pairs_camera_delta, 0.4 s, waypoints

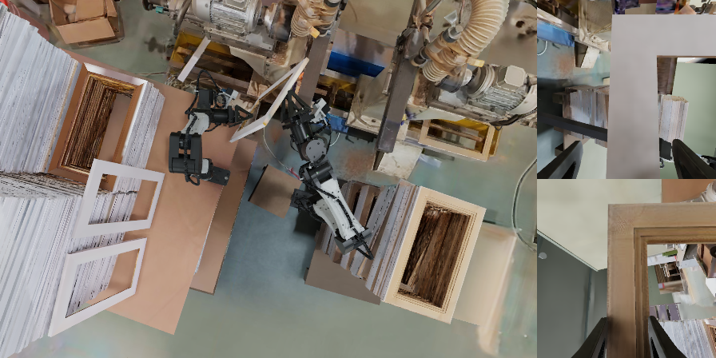R 59 -243 894, -35 -93 -14, -35 -1 94, 37. L -89 -251 1254, 93 -1 36, 36 -1 -93, 81. Camera 1349, 3 -2 -100

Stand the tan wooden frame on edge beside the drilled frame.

R: rotation rx=+0.6 ry=-0.3 rz=+0.1 grip=-37 | L: position x=+3 y=-2 z=-2 rotation rx=+1.9 ry=+0.5 rz=-0.1 grip=-1
